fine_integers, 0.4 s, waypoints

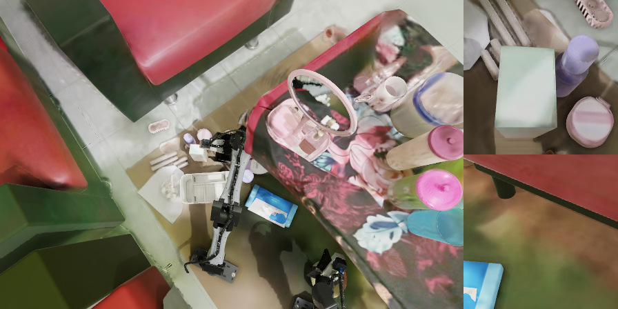R 239 -100 240, 87 10 -48, 9 -99 -5, 0. L 422 434 176, -16 72 -68, 93 33 13, 71. Camera 214 249 1222, 20 9 -97, 42 -91 0
23853,-10039,23956,-26292,-808,-15568,0,42194,43357,17621,-13523,-20413,-7424,7097

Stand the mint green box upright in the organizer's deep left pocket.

22870,-13143,22556,-27462,-389,-15243,21,41577,43561,17558,-13462,-19899,-7263,7152
